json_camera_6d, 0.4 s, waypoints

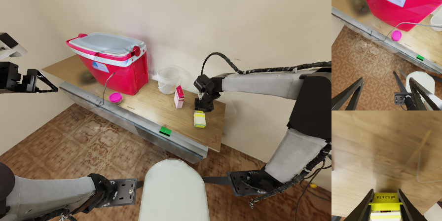R 214 4 594, -1 49 87, 99 11 -5, 48. L -402 -66 289, -5 12 99, 100 -3 5, 93. Camera 511, 3 -58 -81
{"right": {"position": [0.214, 0.004, 0.594], "rotation": [0.121, -0.863, 0.490, 0.993, 0.113, -0.047], "gripper": 0.048}, "left": {"position": [-0.402, -0.066, 0.289], "rotation": [-0.037, -0.992, 0.122, 0.998, -0.031, 0.051], "gripper": 0.093}}

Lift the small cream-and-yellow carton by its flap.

{"right": {"position": [0.220, -0.010, 0.546], "rotation": [0.078, -0.836, 0.544, 0.997, 0.079, -0.022], "gripper": 0.046}, "left": {"position": [-0.401, -0.066, 0.289], "rotation": [-0.037, -0.992, 0.122, 0.998, -0.031, 0.051], "gripper": 0.093}}
